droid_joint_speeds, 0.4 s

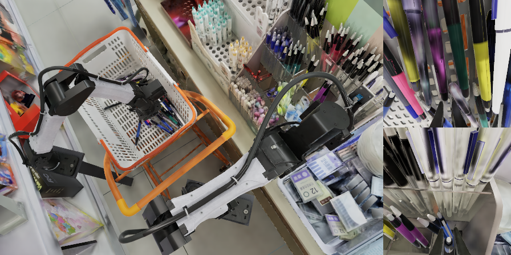R joints -44 63 59 -24 -3 -2, 267 -557 286, 67 -59 -45, -66 -76 1, 10. L joints -42 142 77 -23 -3 -84, 301 52 -158, 8 2 -100, 66 -75 4, 8. Camera -11 -356 907, 25 20 -95, 25 -96 -14

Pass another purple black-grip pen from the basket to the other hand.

[-0.01, -0.01, 0.00, 0.00, -0.01, 0.00, 1.00, 0.00, -0.02, -0.01, 0.03, 0.00, 0.00, 0.90]
